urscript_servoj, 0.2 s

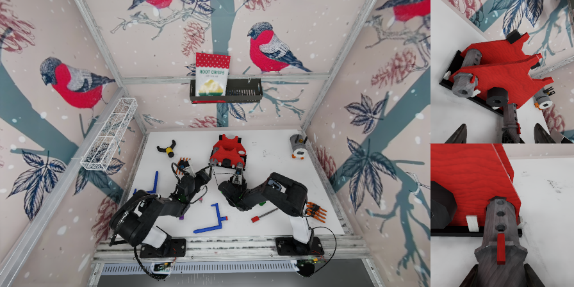R joints 56 117 48 24 62 40, 342 -65 42, 91 -23 -35, -23 -97 4, 38. L joints -33 85 17 57 -3 -54, 334 111 143, 86 -46 -21, -14 -60 79, 60. Camera -124 54 897, 64 1 -77, -1 -100 -2
servoj([0.9812, 2.0383, 0.8320, 0.4136, 1.0878, 0.6960]) # right
rq_move(150) # right
servoj([-0.5710, 1.4907, 0.3044, 0.9975, -0.0509, -0.9447]) # left
rq_move(90) # left

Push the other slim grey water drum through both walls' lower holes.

servoj([0.9106, 2.0697, 0.8593, 0.5143, 1.0351, 0.5901]) # right
rq_move(185) # right
